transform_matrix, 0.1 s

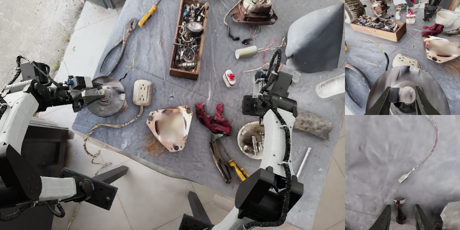R 487 -224 27, 17 5 -98, 28 -96 0, 35. L 331 276 135, 52 -73 -44, -81 -58 1, 34. Camera 248 -1 870, 12 4 -99, 35 -94 0
right matrix: 0.943 0.282 0.175 0.487 0.278 -0.960 0.047 -0.224 0.181 0.004 -0.983 0.027; gripper: 0.035
left matrix: 0.267 -0.813 0.517 0.331 -0.356 -0.582 -0.731 0.276 0.896 0.011 -0.445 0.135; gripper: 0.034

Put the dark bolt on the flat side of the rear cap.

right matrix: 0.946 0.281 0.162 0.484 0.276 -0.960 0.050 -0.223 0.170 -0.003 -0.985 0.022; gripper: 0.000
left matrix: 0.323 -0.807 0.495 0.328 -0.409 -0.590 -0.696 0.282 0.854 0.022 -0.520 0.120; gripper: 0.000
